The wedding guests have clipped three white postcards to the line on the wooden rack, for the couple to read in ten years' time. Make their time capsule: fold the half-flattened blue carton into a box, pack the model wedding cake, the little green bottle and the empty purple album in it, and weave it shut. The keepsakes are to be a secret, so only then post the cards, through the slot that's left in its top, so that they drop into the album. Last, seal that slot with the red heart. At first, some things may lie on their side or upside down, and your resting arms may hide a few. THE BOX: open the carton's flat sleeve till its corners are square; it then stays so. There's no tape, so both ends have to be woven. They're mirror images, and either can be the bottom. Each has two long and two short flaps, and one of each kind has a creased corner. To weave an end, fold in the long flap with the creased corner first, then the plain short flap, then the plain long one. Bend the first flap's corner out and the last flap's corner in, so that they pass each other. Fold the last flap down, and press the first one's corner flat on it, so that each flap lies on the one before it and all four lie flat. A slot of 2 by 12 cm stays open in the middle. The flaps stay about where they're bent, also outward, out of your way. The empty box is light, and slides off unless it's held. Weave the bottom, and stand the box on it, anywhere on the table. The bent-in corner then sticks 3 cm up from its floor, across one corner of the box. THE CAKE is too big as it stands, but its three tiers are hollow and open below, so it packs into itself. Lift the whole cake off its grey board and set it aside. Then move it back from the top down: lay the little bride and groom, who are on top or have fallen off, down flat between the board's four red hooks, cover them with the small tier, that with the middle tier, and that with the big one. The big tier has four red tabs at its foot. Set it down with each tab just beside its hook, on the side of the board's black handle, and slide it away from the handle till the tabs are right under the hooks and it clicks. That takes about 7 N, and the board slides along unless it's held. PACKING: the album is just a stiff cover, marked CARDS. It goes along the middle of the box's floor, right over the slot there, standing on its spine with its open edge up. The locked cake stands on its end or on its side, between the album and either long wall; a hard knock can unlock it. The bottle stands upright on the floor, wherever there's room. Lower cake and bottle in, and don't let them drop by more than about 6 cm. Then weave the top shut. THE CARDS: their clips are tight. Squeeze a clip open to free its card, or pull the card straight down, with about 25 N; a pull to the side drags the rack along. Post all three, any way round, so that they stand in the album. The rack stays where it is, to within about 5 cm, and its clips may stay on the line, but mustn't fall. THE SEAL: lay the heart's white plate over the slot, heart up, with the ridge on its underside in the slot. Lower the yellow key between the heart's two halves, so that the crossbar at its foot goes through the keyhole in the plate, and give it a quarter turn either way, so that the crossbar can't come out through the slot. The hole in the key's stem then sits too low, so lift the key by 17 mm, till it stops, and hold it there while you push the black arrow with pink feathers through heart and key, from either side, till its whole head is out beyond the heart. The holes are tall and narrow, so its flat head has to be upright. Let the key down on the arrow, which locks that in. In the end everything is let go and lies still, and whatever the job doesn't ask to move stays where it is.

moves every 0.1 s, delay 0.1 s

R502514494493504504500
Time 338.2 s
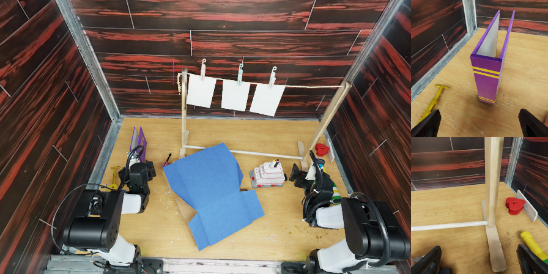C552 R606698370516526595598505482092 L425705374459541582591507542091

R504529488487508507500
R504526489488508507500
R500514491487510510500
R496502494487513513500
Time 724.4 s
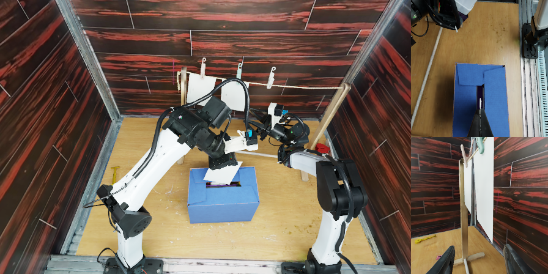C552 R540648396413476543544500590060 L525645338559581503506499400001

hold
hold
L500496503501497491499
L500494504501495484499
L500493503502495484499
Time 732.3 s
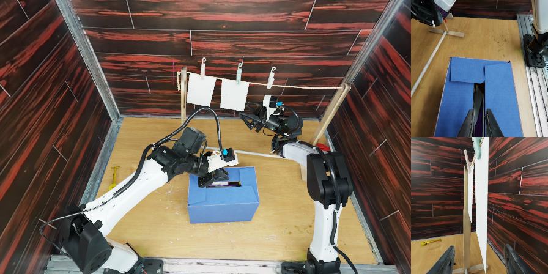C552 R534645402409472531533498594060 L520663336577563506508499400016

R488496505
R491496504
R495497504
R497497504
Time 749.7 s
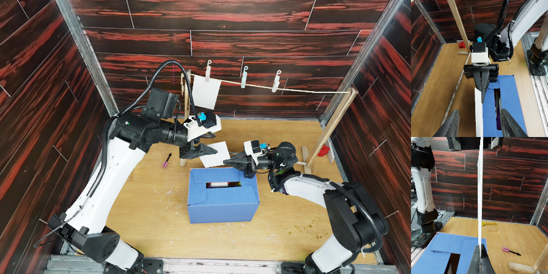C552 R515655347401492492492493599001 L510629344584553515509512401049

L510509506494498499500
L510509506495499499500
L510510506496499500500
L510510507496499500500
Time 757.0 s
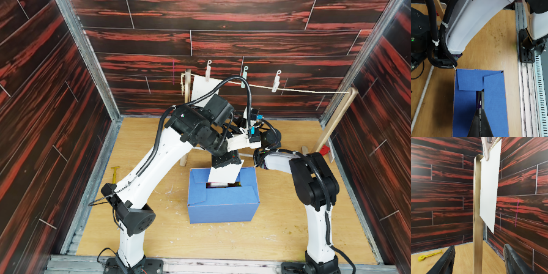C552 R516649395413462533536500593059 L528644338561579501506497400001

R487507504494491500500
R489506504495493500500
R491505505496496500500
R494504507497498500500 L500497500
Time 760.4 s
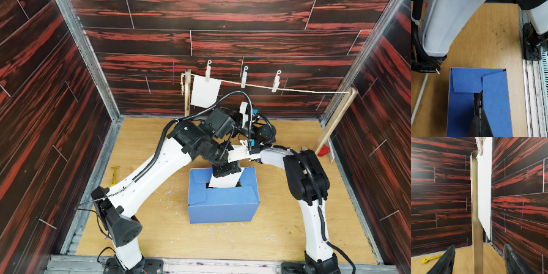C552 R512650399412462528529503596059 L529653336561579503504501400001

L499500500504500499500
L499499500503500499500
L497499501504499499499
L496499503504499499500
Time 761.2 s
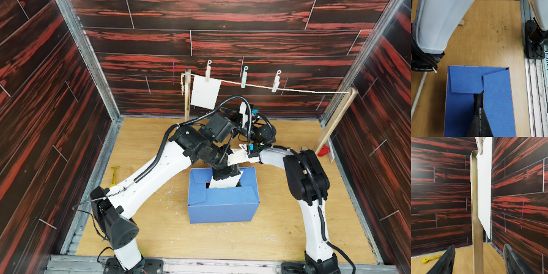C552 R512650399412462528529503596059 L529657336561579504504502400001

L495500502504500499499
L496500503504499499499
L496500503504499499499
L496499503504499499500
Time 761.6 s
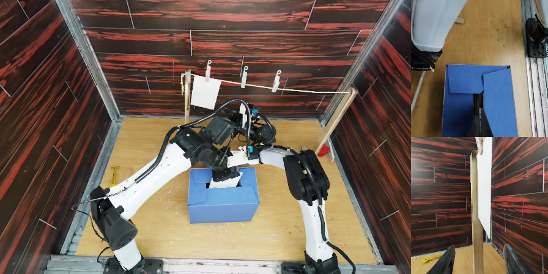C552 R512650399412462528529503596059 L529660336561579504504502400001

L496499502504500498499
L497500502503500498499
L497499501503500498499
L498498502503500497499
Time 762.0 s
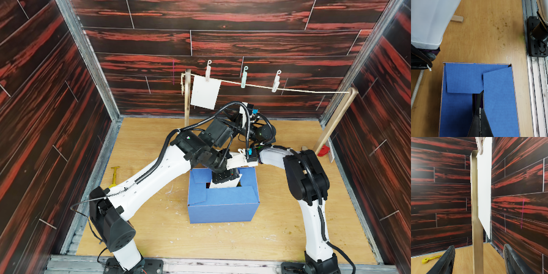C552 R512650399412462528529503596059 L528662336561579504504502400001

L497499501503500497499
L497498501503500497499
L497498501503500496499
L497498502503500495499
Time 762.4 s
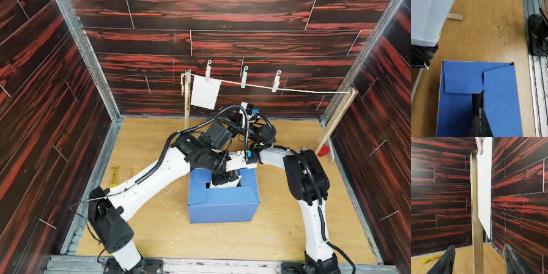C552 R512650399412462528529503596059 L528665336562579504504502400001

L496498501503501495499
L497497501503501494499
L498497501503501493499
L498496501503501493499
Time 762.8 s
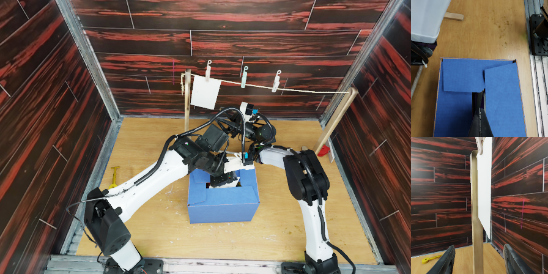C552 R512650399412462528529503596059 L527667336564577504504502400001

L498496501503501493499
L498496501503501493499
L498496501503501493500
L498497501503500493500
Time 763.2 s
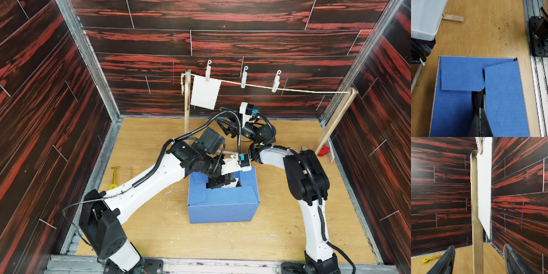C552 R512650399412462528529503596059 L526670336567575504504501400001

L498497501503500493499
L498496501502500493499
L499493501502500494499
L500491502502500495499
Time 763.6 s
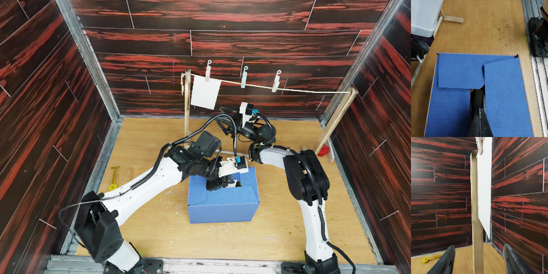C552 R512650399412462528529503596059 L526672336569572504504502400001

L501491499503500497499
L502492497503500498499
L501493497502500498516
L500494498502500499516
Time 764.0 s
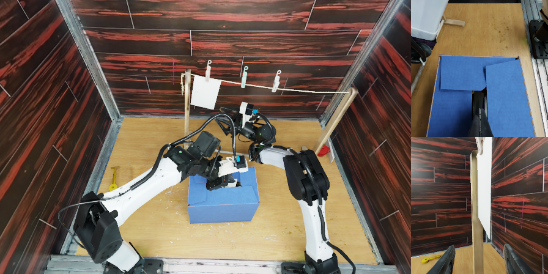C552 R512650399412462528529503596059 L526671336571571505504503400004

L499494498502500499512
L499494498
L499494498
L499494498
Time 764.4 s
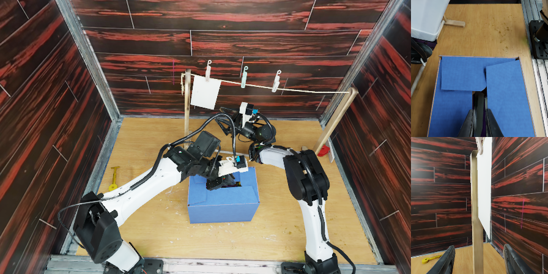C552 R512650399412462528529503596059 L526671336571571505504503400015

L499495498
L499498499
hold
hold
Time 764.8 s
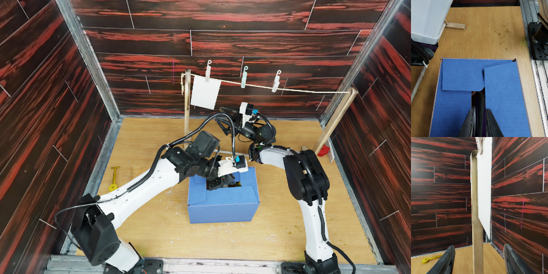C552 R512650399412462528529503596059 L526669336572570506504504400015

hold
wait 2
R496498505501492500500 L493488500
R493496510503485499500 L485475499
R489494513504479499500 L486475498
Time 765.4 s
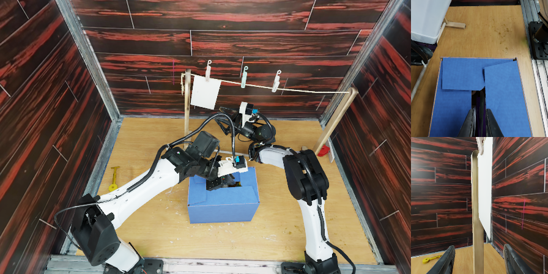C552 R511649400411461523525501597059 L525669335570571505504503400015

R490496512502476498500 L489477499
R486495506500479497500 L494488497
R482495501498483497500 L496495497
R479495497496488496500 L498496499
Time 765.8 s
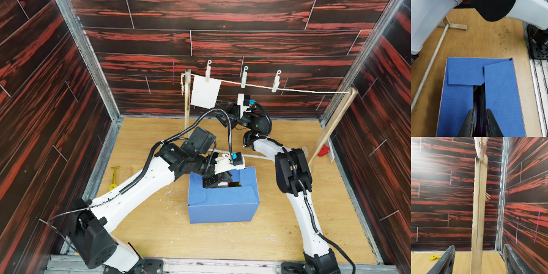C552 R509647405409459504507494600059 L523664335571570507505505400015

R478495497495492497500 L498495499
R478497497494495497500 L499494500
R481500499495496497500 L500496500
R484501502495498497500 L501498500
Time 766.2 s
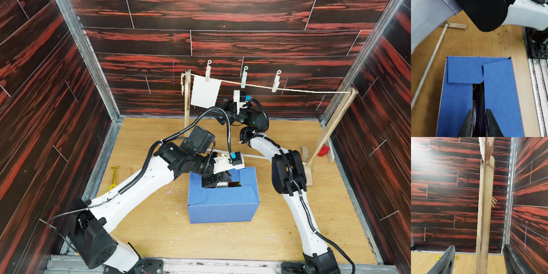C552 R504645404408460499501496600059 L522663335571570506504505400015

R487499503497499498500
R487500503497499498500
R486498502
R486499501
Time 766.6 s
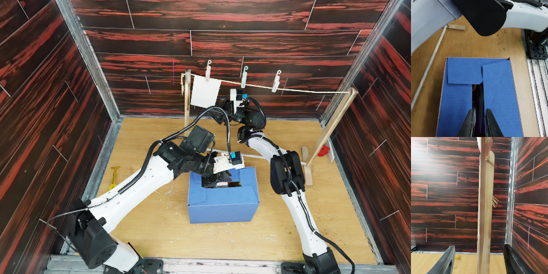C552 R502643404408461499500496600059 L522663335571570506504504400015

R488501501
R492502502
R494501503
R495501503
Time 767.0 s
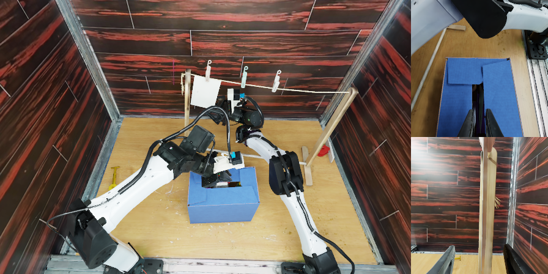C552 R500644404408461499500497600059 L522663335571570506504504400015

R495500503498500499460
R496501502498500499460
R496501502498500500460
R497500501499500500480
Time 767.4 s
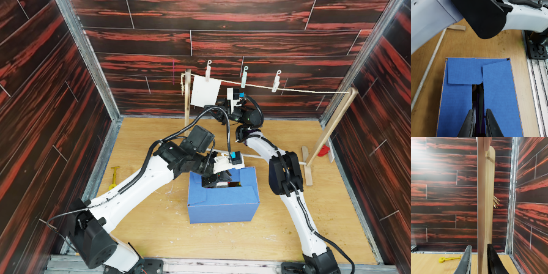C552 R499644405407462499500498600006 L522663335571570506504504400015

R498500500500500500494
hold
hold
hold
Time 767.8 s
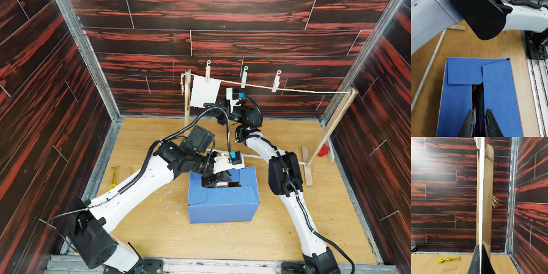C552 R499644405408462500500498600001 L522663335571570506504504400015

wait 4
R498510500
R496520501
R494534502
R492548503
R492563505
R492563505498499496500
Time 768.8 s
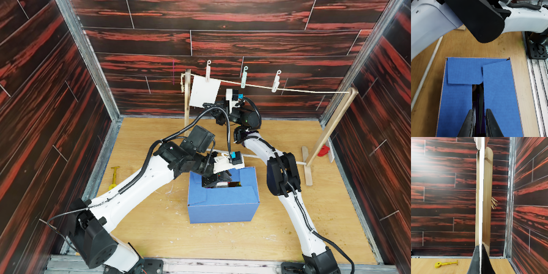C552 R498644405410456501503496600001 L522663335571570506504504400015

R491578504497498494500
R491578503496496491500
R491577503496495489500
R490577503495495487500
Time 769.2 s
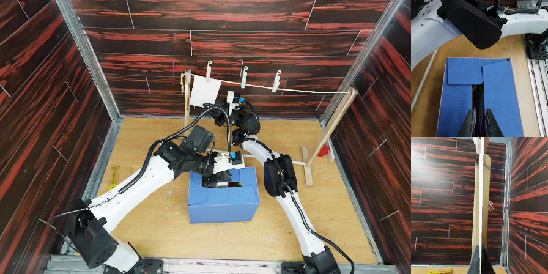C552 R499644406413450503506494600001 L522663335571570506504504400015

R490576502495494486500
R490576502495494485500
R490576502495494485500
R490584503495494486500
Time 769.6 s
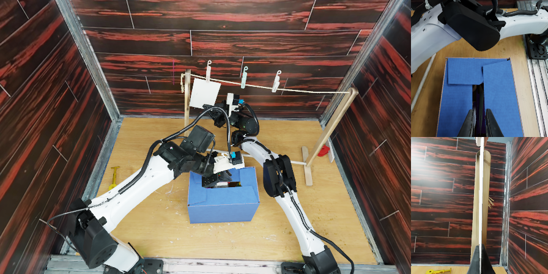C552 R497655406410456501503496600001 L522663335571570506504504400015

R494563502498497493500
R500520499503499500500
R503495497508501505500
R505485497511502507500
